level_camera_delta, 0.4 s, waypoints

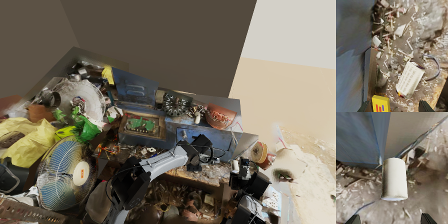R 316 848 362, 8 62 78, 99 1 -11, 62. L 110 810 411, 21 92 32, -5 33 -94, 50. Camera 902, -2 73 68, 100 3 0

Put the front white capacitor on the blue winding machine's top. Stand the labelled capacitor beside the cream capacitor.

R500502501500500500499 L514522492479532537501
